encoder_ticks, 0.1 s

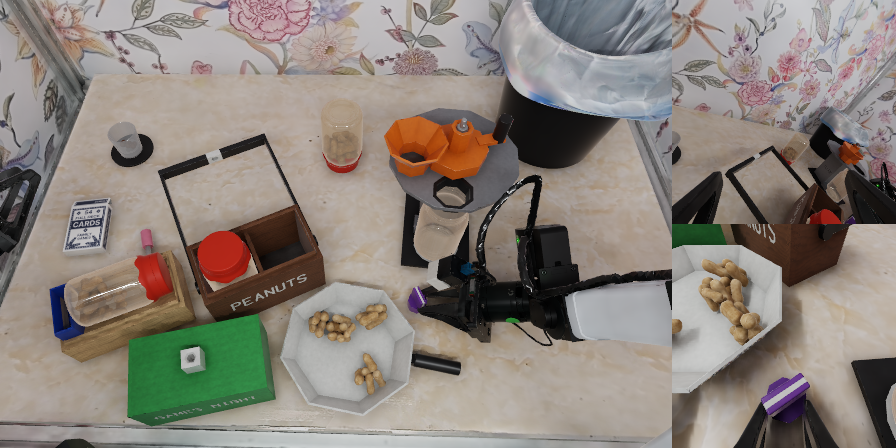R joints 9 100 31 9 -54 -53, 271 -120 22, 16 85 -51, 98 -19 -1, 27. L joints 43 80 32 61 74 -46, 323 392 261, 86 -51 7, -46 -70 55, 92. Camera 3 -1 710, 51 3 -86, 3 -100 -2
2156,3185,2405,2150,1436,1443,27,2540,2962,2407,2741,2889,1529,92

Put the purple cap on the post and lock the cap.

2155,3184,2404,2154,1436,1444,22,2540,2962,2407,2741,2889,1529,91
